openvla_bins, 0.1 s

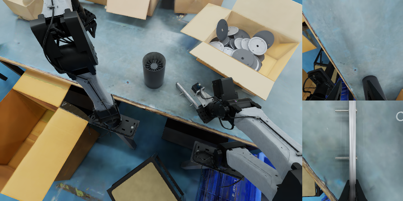R 215 41 708, -18 8 98, 83 -52 19, 9. L -249 -249 654, 4 39 92, 65 -71 27, 39. Camera 703, -1 -39 -92

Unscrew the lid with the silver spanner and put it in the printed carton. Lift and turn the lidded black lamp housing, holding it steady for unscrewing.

128 130 130 127 128 128 0 128 128 128 128 128 128 106
